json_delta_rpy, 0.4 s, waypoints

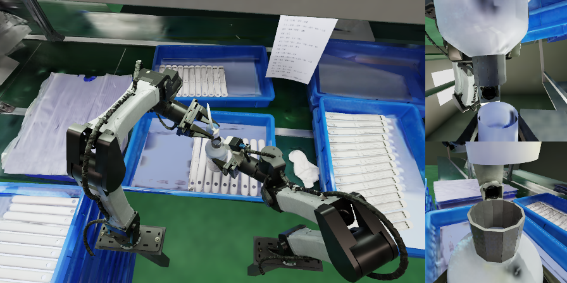R 260 -7 202, 48 87 -13, 88 -47 10, 69. L 261 14 306, -26 -92 -30, 94 -31 16, 36. Camera -130 -13 874, 53 3 -85, 9 -100 2

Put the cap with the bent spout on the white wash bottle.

{"right": {"grip": 0.31}, "left": {"position": {"x": -3.0, "y": -0.9, "z": -4.7}, "rotation": {"roll": -0.5, "pitch": 3.3, "yaw": -0.1}, "grip": 0.00}}
